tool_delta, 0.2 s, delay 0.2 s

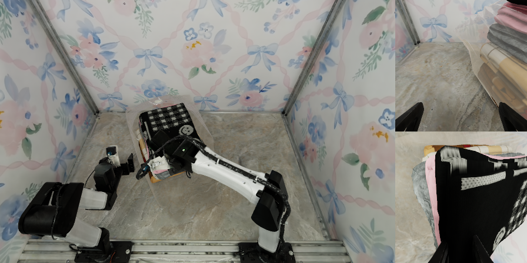R -94 660 404, -20 82 54, -28 -57 77, 26. L -354 786 488, -7 28 96, 100 2 7, 91. Camera 881, 0 78 63, 100 0 0

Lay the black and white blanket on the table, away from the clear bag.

R490520448481496501474 L500500500
